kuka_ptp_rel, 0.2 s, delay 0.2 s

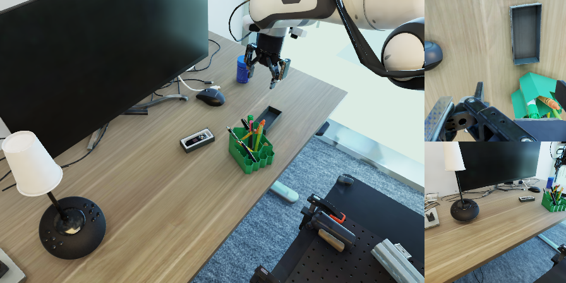R joints -31 52 8 -66 3 112 -116, 684 -288 168, -2 19 -98, -100 0 2, 82. Camera 232 436 842, 44 -49 -75, -74 -67 0

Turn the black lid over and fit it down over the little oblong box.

PTP_REL {A1 -0.82, A2 1.01, A3 0.47, A4 0.07, A5 0.31, A6 0.00, A7 -1.52}
GRIP(82.0)
